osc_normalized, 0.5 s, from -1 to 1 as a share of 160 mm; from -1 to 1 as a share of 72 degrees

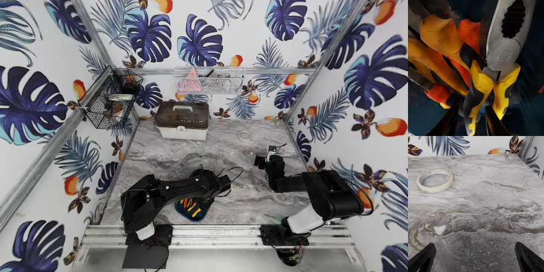R 386 -309 50, 87 -15 -46, -15 -99 3, 93. L 136 89 50, 4 26 -97, -68 -70 -21, 31. Camera -53 60 802, 62 0 -78, 0 -100 0

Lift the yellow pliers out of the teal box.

[0.000, 0.000, 0.000, 0.000, 0.000, 0.000, -0.64, 0.000, 0.000, 0.000, 0.000, -0.002, 0.000, 1.00]
